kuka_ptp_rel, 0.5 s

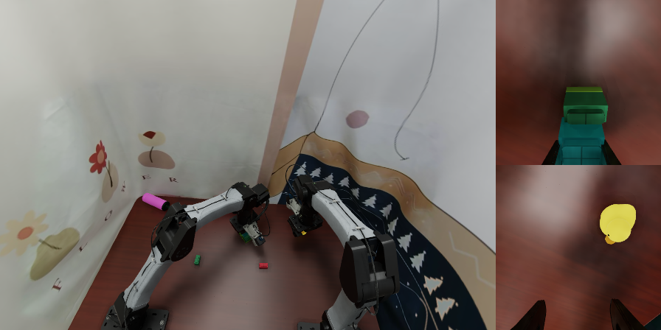R joints 15 99 80 -72 0 -13, 300 -232 117, -1 -1 -100, 46 -89 0, 55. L joints -45 136 119 -73 0 95, 328 -15 43, 0 1 -100, -64 77 1, 30. Camera -94 -54 865, 69 5 -72, 7 -100 1

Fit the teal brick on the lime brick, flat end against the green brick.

R: GRIP(55.7)
L: PTP_REL {A1 -0.26, A2 0.65, A3 0.11, A4 -0.15, A5 -0.09, A6 -0.10}
L: GRIP(17.8)
